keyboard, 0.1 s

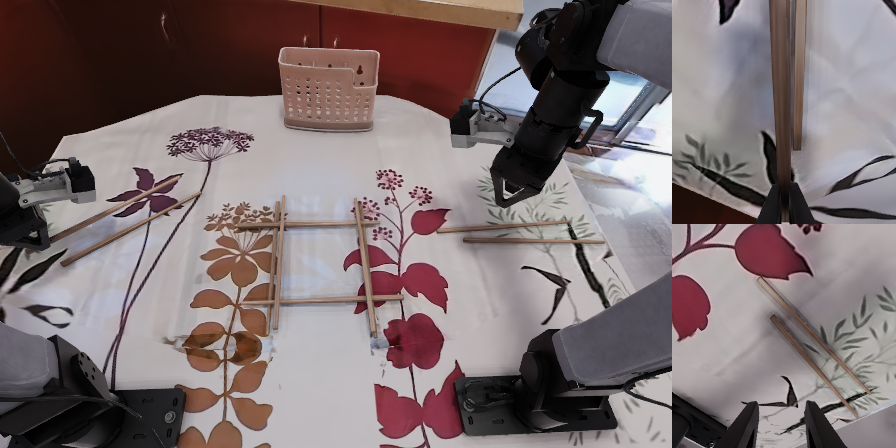R 262 413 354, 0 100 -1, 63 1 78, 32. L -438 485 305, -1 100 0, 63 1 -78, 7. Camera 545, 2 82 58, 100 -2 0

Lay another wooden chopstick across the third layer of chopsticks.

R> d11 f2 w1 q3 L> d10 r6 w4 x7
